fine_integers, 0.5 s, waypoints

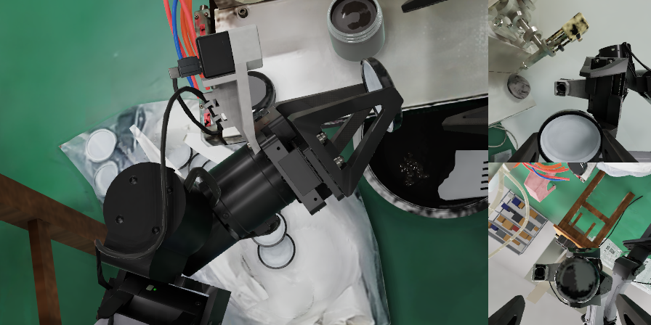R 223 -90 553, 25 88 -40, -80 -5 -60, 90. L 220 -35 537, 31 -95 3, -55 -16 82, 59. Camera 18 -5 1013, 36 15 -92, -24 -94 -25
22287,-9044,55349,-16898,10729,3811,9025,21998,-3456,53691,15731,-2264,7265,5852

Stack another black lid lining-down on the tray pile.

22297,-9041,55377,-16898,10726,3809,9050,22003,-3447,55498,15187,-2557,7787,5159
